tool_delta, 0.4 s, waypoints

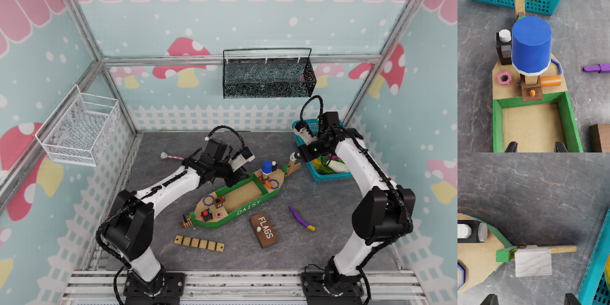R 291 687 548, -25 86 44, 87 0 50, 44. L 60 698 459, 75 60 27, 36 -3 -93, 24. Camera 886, 0 78 63, 100 0 0

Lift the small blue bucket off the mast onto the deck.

R500500500500500500501 L541497514497514503499
